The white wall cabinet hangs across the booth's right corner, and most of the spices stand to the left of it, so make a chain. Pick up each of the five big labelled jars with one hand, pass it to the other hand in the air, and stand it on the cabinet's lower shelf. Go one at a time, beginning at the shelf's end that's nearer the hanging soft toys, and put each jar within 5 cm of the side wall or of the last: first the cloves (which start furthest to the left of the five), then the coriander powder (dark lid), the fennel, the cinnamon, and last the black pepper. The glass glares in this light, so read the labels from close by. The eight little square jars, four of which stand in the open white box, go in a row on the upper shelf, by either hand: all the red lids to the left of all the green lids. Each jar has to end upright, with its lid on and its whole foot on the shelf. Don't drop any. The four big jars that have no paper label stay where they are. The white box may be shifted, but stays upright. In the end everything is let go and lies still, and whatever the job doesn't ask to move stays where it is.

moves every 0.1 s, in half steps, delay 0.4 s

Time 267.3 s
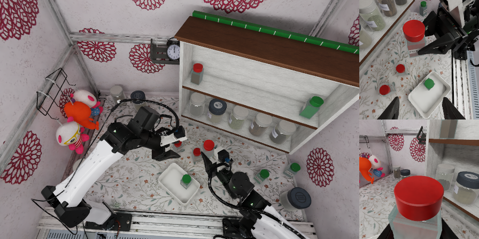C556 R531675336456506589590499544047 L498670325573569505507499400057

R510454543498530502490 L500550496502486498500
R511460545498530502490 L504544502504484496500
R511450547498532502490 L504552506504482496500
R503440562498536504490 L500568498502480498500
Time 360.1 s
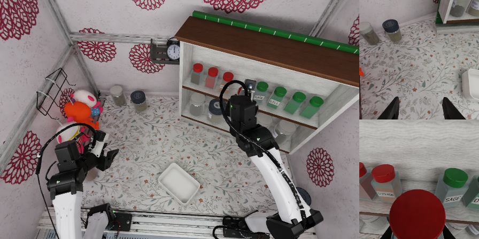C556 R561638370527528592596501472042 L433681337539556573588502452057

R507504522
R512508543502502500490
R518516569
R511526584
R503528582500492502490
R496520568502490502490
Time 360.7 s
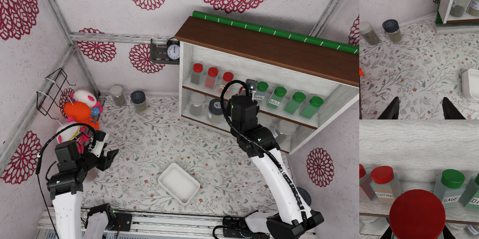C556 R563637371529527592595501470042 L433681337539556573588502452057

R493508554504490502490
R493504546504492502490
R492504542504492502490
R494510540502492502490
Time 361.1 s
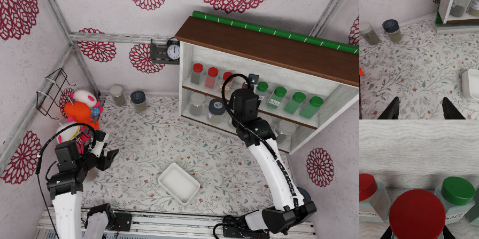C556 R568642382531528591595500467042 L433681337539556573588502452057

R492512537500492502490
R492510531500494502490
R489512527500494502490
R489516525498494502490
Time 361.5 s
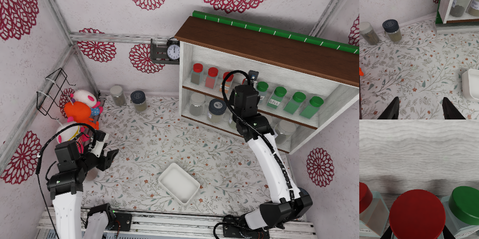C556 R569642387531527591595500468042 L433681337539556573588502452057

R491522525498494502490
R491522523498494502490
R491520521498494502490
R489520519498494500490
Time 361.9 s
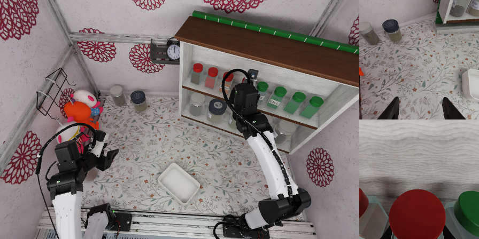C556 R569643388531527591595500468042 L433681337539556573588502452057

R489522519496494500490
R489522517496494500490
R489524517496494500490
R491522515496494500490
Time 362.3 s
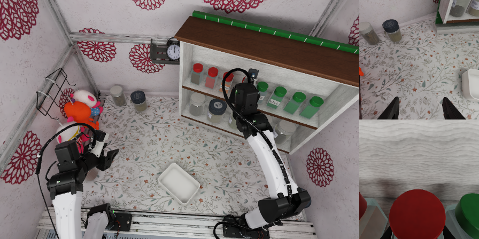C556 R569643389530526592595501468042 L433681337539556573588502452057

R495518510
R496512506
R498504502
hold
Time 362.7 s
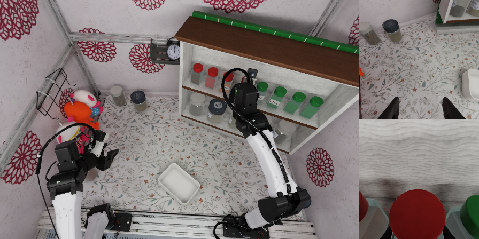C556 R568645391528527592596501470042 L433681337539556573588502452057

hold
hold
R500502498500502500514
R502500498500502500513
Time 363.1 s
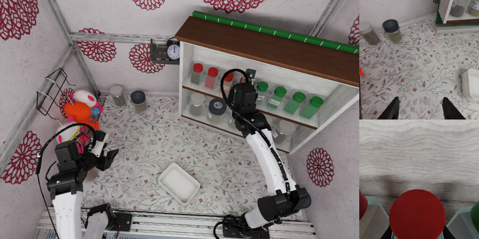C556 R568646391527528592596501471042 L433681337539556573588502452057

R502500498500502500510
R502506498
R502506496
R502506498
R494504472
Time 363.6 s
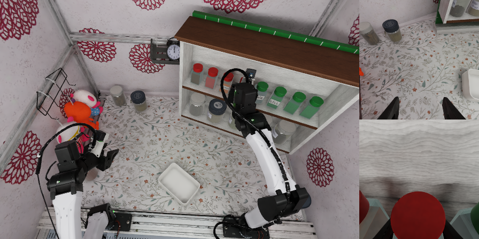C556 R568645391527527592596501471054 L433681337539556573588502452057

R485502449494502498500
R482498423
R477486405
R482486401
R489490410
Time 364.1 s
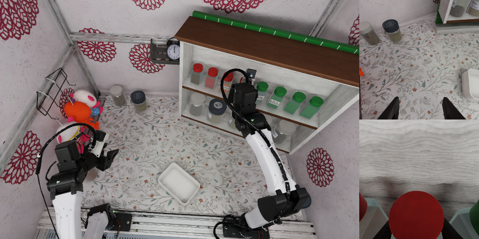C556 R568647390529528591595500470054 L433681337539556573588502452057

R492500426
R495506442
R500510456
R500508462
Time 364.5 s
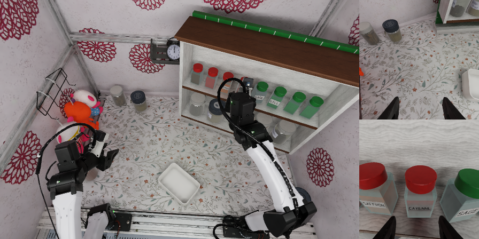C556 R563644376527527592596500472054 L433681337539556573588502452057

R500506464498504502500
R498504466
R498502468
R500502470
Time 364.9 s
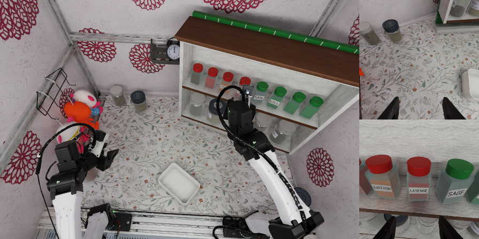C556 R561644370528528592596499471054 L433681337539556573588502452057

R498502472
R500504472
R501502478500500502500
R503504482
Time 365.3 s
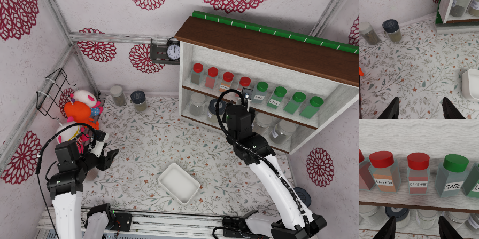C556 R560644366528527592596500471054 L433681337539556573588502452057

R505502486
R503498490
R502496492
R502496492
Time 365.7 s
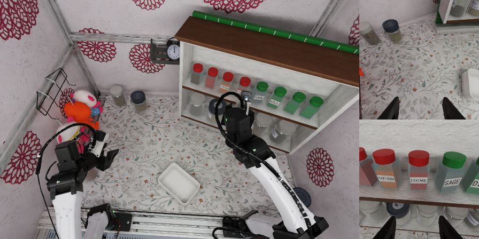C556 R559645364528528592596500471054 L433681337539556573588502452057

R502496492
R502498492
R502502496
R502504498
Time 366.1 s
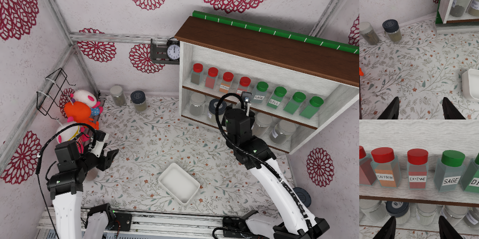C556 R559645363528527592596501471054 L433681337539556573588502452057

R500504500
R500504500
hold
hold
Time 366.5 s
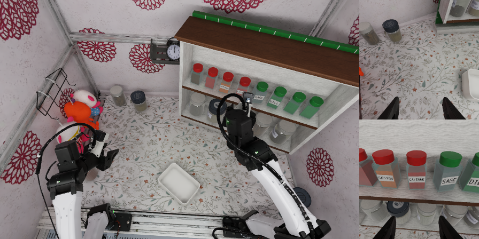C556 R559644362528527592596502471054 L433681337539556573588502452057

hold
hold
hold
hold
